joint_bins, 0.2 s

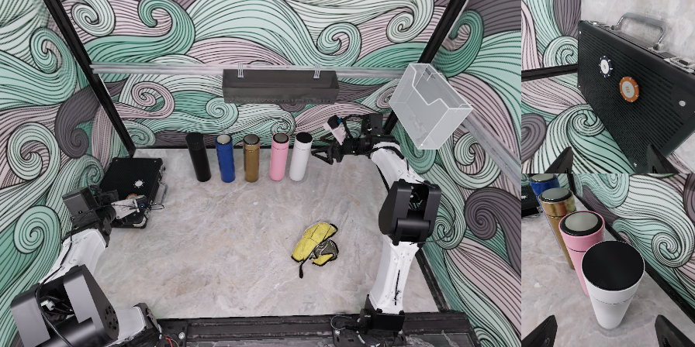R joints -5 125 111 -36 -54 -44, 541 -220 216, 46 77 -44, 86 -51 0, 83. L joints 29 76 41 -2 13 98, 351 457 152, 80 18 -58, -55 -16 -82, 62. Camera -94 21 828, 64 -3 -77, -2 -100 2

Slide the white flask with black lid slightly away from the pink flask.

128 128 128 126 130 128 216 128 112 139 102 128 115 255
